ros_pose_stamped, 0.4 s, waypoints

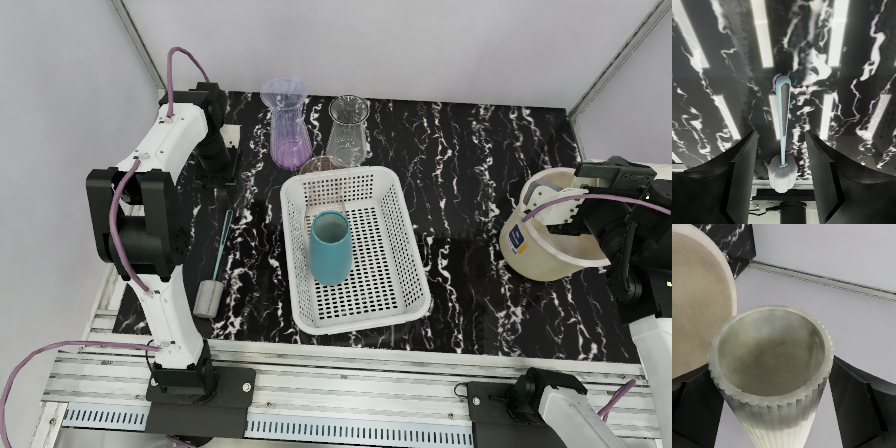R 328 -369 293, 91 -4 -41, 41 -1 91, 76. L 378 321 90, 4 0 -100, -1 -100 0, 38. Camera -38 57 810, 45 1 -89, 6 -100 2
right_pose: {position: {x: 0.3282, y: -0.3685, z: 0.2930}, orientation: {x: 0.605, y: 0.581, z: 0.374, w: 0.396}}
right_gripper: {position: 0.0762}
left_pose: {position: {x: 0.3783, y: 0.3207, z: 0.0902}, orientation: {x: -1.000, y: 0.005, z: -0.022, w: 0.001}}
left_gripper: {position: 0.0383}

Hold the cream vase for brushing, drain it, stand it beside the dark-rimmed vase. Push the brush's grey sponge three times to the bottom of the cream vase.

right_pose: {position: {x: 0.3279, y: -0.4000, z: 0.3061}, orientation: {x: 0.538, y: 0.555, z: 0.267, w: 0.576}}
right_gripper: {position: 0.0348}
left_pose: {position: {x: 0.3706, y: 0.3207, z: 0.0830}, orientation: {x: -1.000, y: -0.002, z: 0.001, w: 0.001}}
left_gripper: {position: 0.0386}
